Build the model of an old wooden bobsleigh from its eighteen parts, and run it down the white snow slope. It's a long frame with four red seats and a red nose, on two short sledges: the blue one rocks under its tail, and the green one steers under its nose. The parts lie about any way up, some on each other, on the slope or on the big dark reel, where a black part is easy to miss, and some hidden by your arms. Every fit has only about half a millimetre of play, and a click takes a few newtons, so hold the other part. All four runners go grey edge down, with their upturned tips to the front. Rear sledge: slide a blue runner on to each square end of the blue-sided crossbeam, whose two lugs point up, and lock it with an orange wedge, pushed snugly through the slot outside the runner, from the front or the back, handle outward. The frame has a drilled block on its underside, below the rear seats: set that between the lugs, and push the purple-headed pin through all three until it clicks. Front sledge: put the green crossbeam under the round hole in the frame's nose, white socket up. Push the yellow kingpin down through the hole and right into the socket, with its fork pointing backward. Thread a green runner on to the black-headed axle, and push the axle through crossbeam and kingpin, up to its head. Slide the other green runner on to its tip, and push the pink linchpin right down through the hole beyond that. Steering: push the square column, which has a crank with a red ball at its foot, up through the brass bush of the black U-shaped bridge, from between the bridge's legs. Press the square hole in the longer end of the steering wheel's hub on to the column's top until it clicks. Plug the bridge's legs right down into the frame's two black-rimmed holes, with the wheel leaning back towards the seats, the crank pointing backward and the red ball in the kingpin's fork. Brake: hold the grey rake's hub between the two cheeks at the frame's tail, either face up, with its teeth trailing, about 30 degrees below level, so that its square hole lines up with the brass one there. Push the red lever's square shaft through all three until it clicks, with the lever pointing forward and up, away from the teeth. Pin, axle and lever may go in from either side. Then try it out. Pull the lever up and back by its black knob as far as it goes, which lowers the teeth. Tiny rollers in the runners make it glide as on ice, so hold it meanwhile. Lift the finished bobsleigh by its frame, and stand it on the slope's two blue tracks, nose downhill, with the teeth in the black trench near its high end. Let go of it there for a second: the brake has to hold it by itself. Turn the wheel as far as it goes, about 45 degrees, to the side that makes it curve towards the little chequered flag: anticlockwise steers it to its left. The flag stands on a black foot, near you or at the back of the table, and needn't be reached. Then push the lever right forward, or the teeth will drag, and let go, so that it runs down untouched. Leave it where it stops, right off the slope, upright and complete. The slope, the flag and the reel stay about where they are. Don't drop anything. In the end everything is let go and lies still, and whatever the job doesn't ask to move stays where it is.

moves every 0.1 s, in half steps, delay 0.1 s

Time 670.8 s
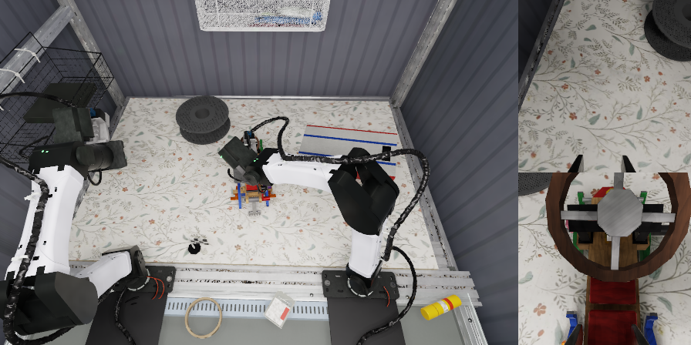C556 R490685380491577563600503509035 L402652368491577563599498517028

R508500510510506498500 L494494508
R510500508508504498500 L496494506
R508500506506504498500 L498492506
R504498504 L500494504
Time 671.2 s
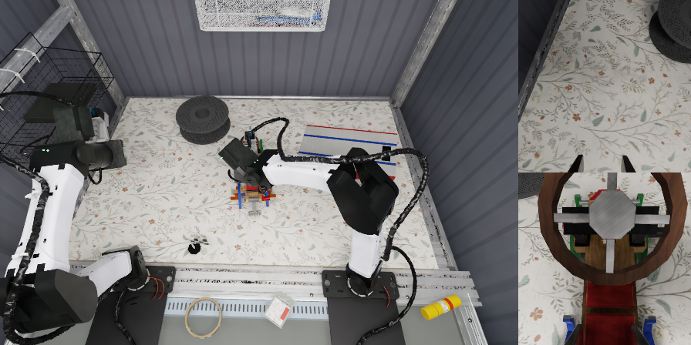C556 R491686381493576565600503508035 L401652368488577563598500519028

R502496504 L500494502
L500494502
L500494500
L500494500
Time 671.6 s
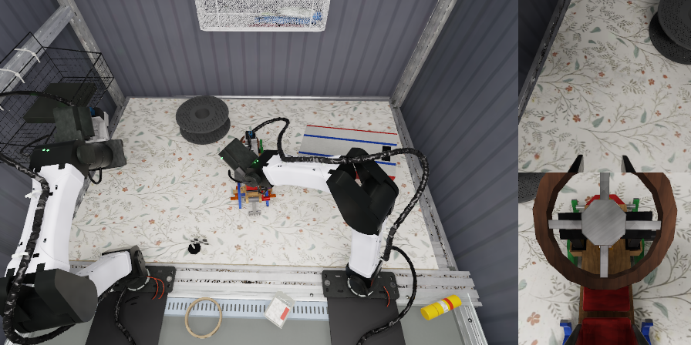C556 R491685381494575566600502507035 L401652369488577563598500519028

L500496500
hold
hold
hold
R500500498500500500533
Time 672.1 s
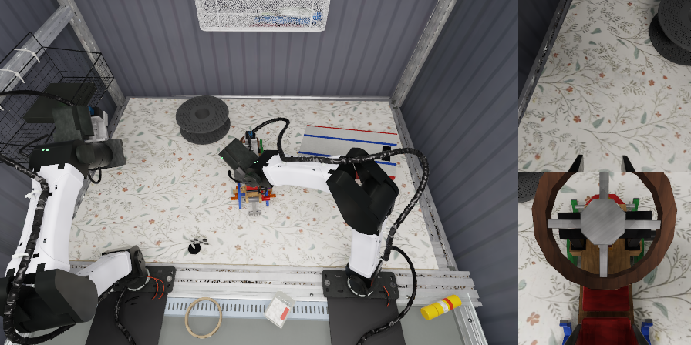C556 R491686381494575566600502507035 L401651369488576563598500519028

R500500498500500500533
R498504506502498500517
R497506514
R497510522506498500500
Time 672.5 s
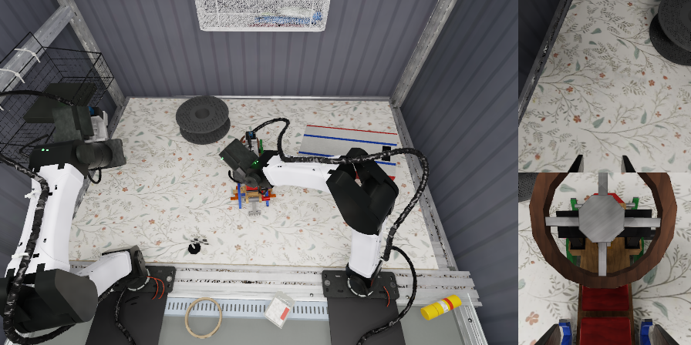C556 R491686381494574566600502507068 L401651369488576563598500519028

R495514528506498500500
R497512524506498498500
R501508522
R503506518
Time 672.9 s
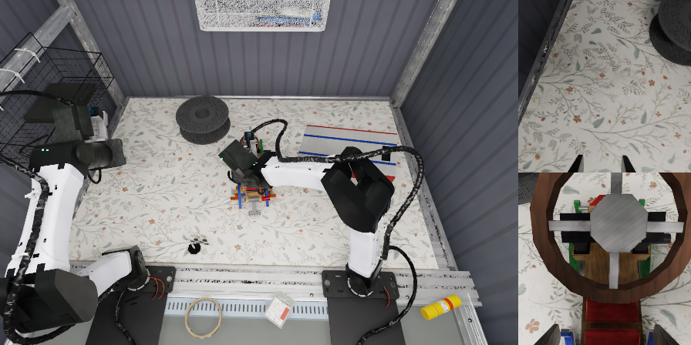C556 R490688383493573568600503508068 L401651369488576563598500519028

R503510516
R505518516
R505522516
R505516514
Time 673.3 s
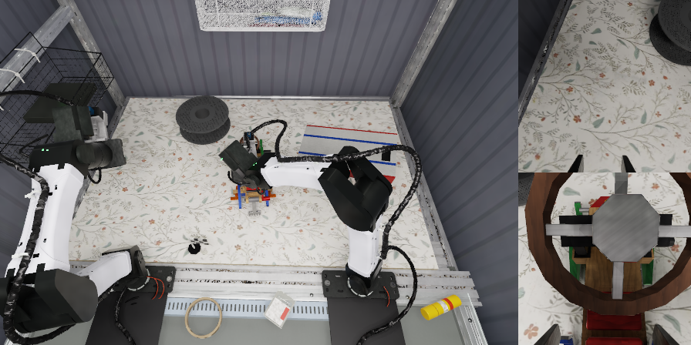C556 R490689384492573568600503508068 L401651369488576563598500519028

R503512514
R505512514
R505512512
R505514512
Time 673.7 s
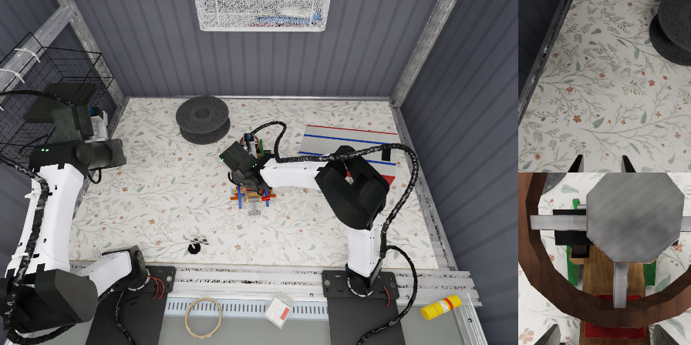C556 R490691385493573568600503508068 L401651369488576563598500519028

R505510512
R505508512
R504506510
R504504510
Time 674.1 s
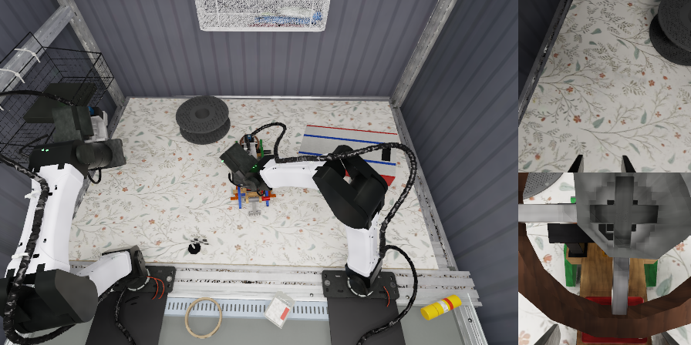C556 R490692385493573568600503508068 L401651369488576563598500519028

R504504508
R504504508
R504504508
R502502506
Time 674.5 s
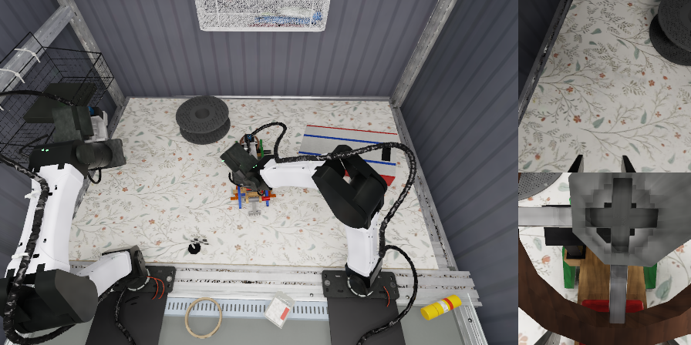C556 R490693386493572569600502508068 L401651369488576563598500519028

hold
hold
hold
hold
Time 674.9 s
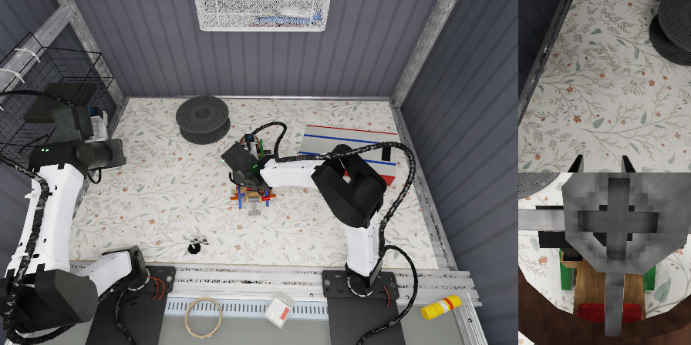C556 R490693386493572569600501508068 L401651369488576563598500519028

R500498500500500500460
R500498500500500500460
R498498500500500502460
R498498500500498502460
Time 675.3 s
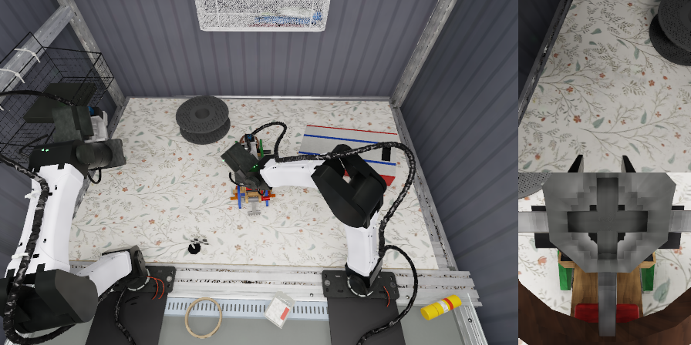C556 R490693386494572569600501508048 L401651369488576563598500519028

R498498500500498502460
R498498500500498502460
hold
hold
hold
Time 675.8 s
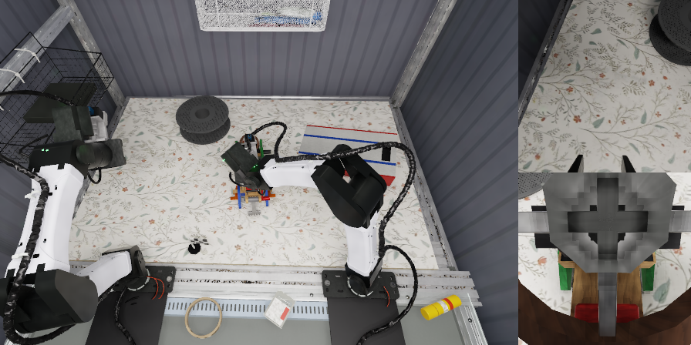C556 R490693386494572569600501508048 L401651369488576563598500519028

hold
hold
hold
hold
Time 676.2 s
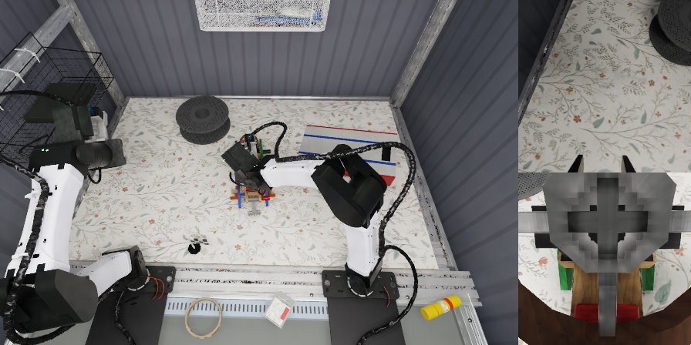C556 R490693387493572569600502509048 L401651369488576563598500519028

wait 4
R500490496
R500482498
R506462498
R510442500
R526414509
R541388520
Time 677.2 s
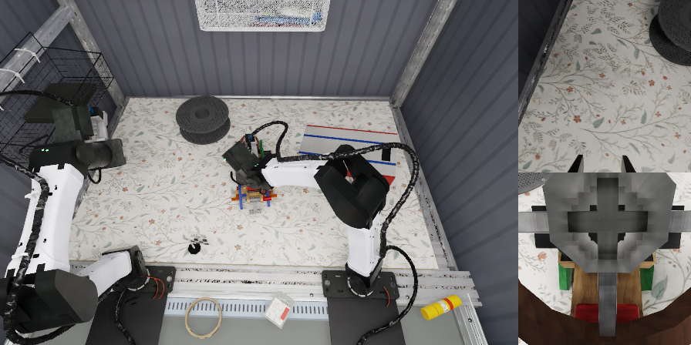C556 R491693385493574567600501510048 L401651369488576563598500519028

R562372537508498504490
R572362549514490505490
R571368555518480507490
R566386551518470505490
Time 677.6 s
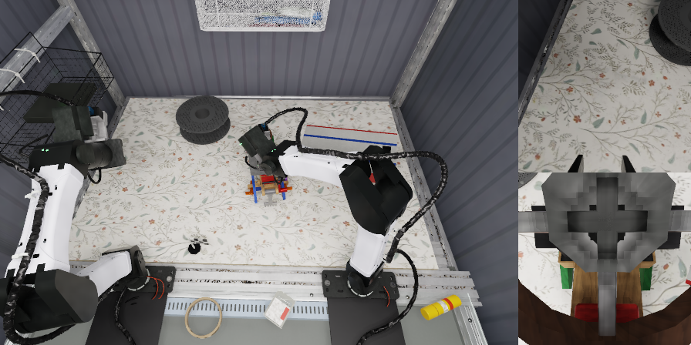C556 R502685386494578562599498512048 L401651369488576563598500519028

R548416538516468503490
R545436532512460499490
R546438534512452501490
R527436529514460503490
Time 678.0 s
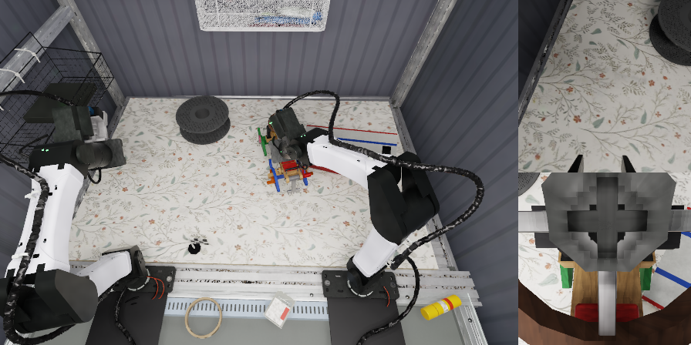C556 R517677392486579560597498526048 L401651369488576563598500519028

R534428535518458505490
R536426536518452505490
R517430531518458507490
R530428537518456505490
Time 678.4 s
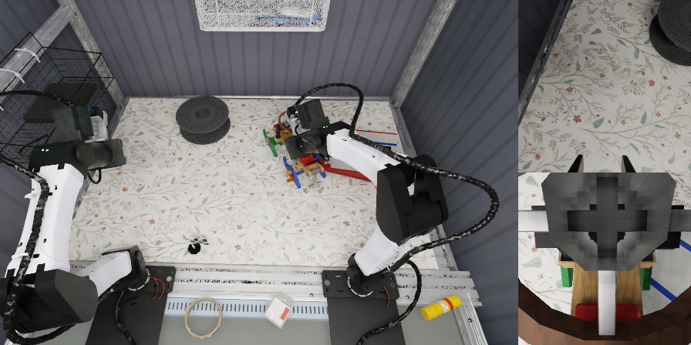C556 R527677395476581553591499542048 L401651369488576563598500519028

R532422543520452505490
R538420548520442507490
R549428556518440505490
R550448550514438503490
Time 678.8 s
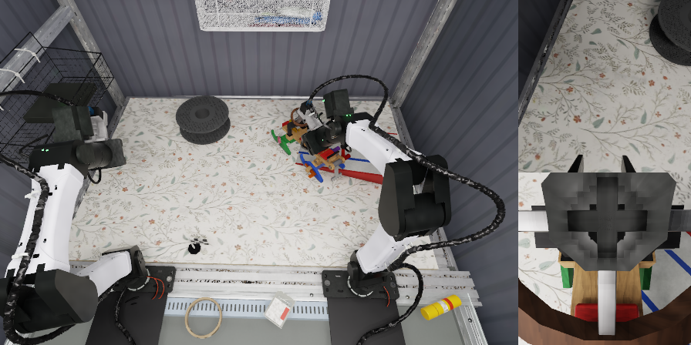C556 R538674398467581548582499558048 L401651369488576563598500519028

R544462540508434502490
R543468530506432504490
R545470526504432506490
R547474522504436508490
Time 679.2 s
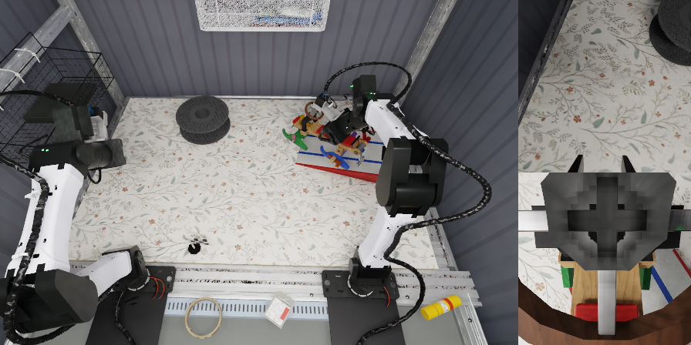C556 R551673405459583538565498576048 L401651369488576563598500519028

R549480516500438508490
R524480503500450510490
R518486497499456512490
R514490489497464514490
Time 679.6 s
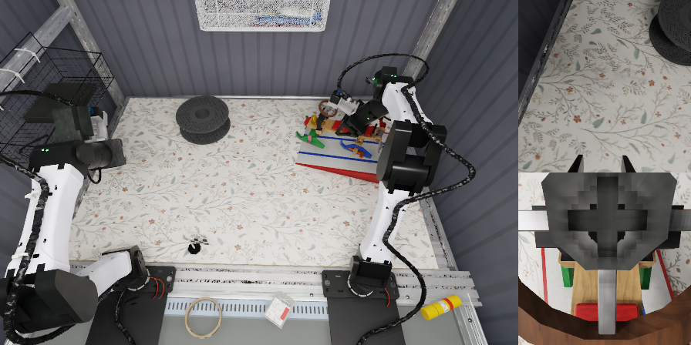C556 R564675411454585527545496589048 L401651369488576563598500519028

R514490497497468516490
R502486494497478516490
R498488492497486516490
R489488488497490518490
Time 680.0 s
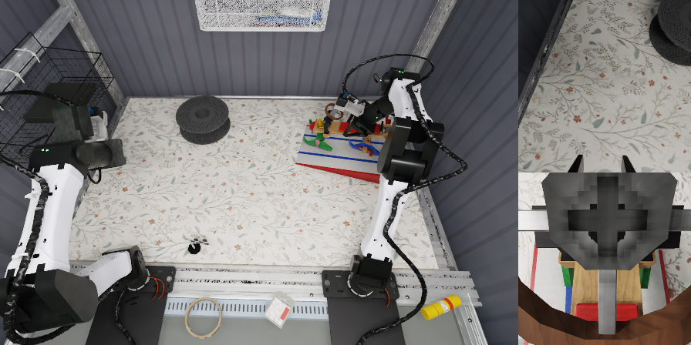C556 R570679413452585520533496594048 L401651369488576563598500519028

R490488494497494518490
R492490498499496518490
R492488498499498518490
R486486499499498518490
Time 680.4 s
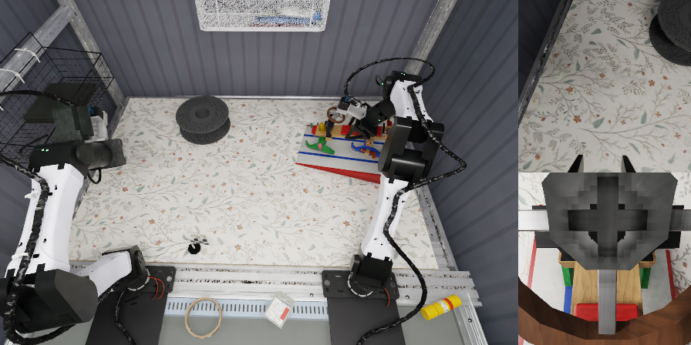C556 R572681412451585518530497595048 L401651369488576563598500519028

R482488499499498518490
R478490501499500518490
R480490501499500518490
R478488499499500518490
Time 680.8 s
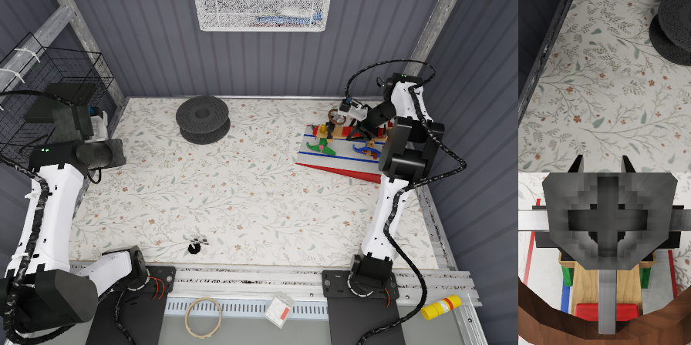C556 R573683413451586518529497596048 L401651369488576563598500519028

R478486497499500518490
R478486495497500518490
R478486493497500518490
R476486493495500518490
